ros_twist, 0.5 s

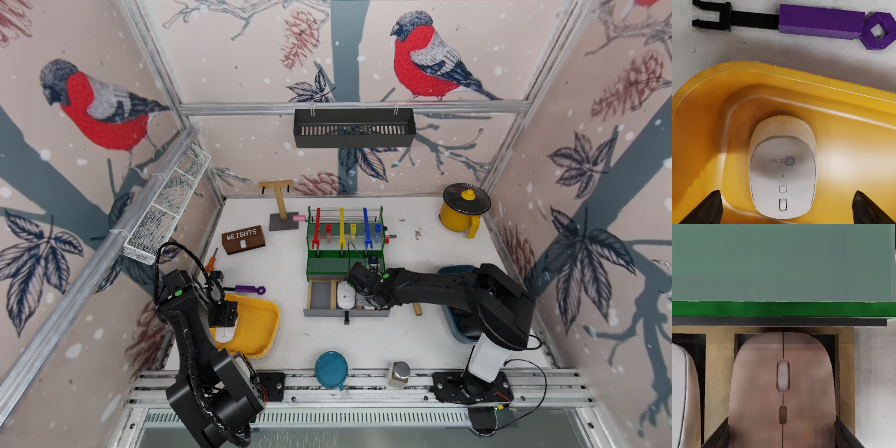R 253 -52 36, 45 0 -89, -1 -100 0, 56. L 166 397 79, 30 0 -95, 2 -100 1, 79. Camera -150 55 848, 66 1 -75, 0 -100 -1

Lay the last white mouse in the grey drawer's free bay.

right_twist: {linear: {x: 0.000, y: 0.000, z: 0.006}, angular: {x: 0.00, y: -0.01, z: 0.00}}
right_gripper: {position: 0.045}
left_twist: {linear: {x: 0.004, y: 0.003, z: -0.081}, angular: {x: 0.00, y: 0.00, z: 0.10}}
left_gripper: {position: 0.074}
